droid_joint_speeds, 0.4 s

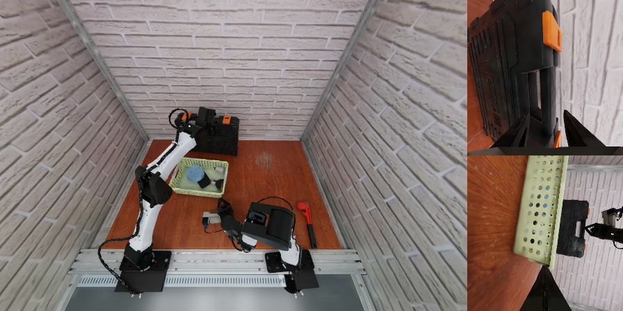R joints 64 115 24 76 45 -84, 248 -1 74, 91 38 -19, 15 13 98, 0. L joints -29 134 141 -38 -35 -101, 596 92 284, 88 17 -44, 46 -6 89, 49. Camera -48 -61 800, 63 0 -78, 0 -100 1

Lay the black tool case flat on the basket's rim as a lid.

[0.00, 0.00, 0.00, 0.00, 0.00, 0.00, 1.00, 0.00, -0.01, -0.04, 0.04, -0.01, 0.00, 0.46]
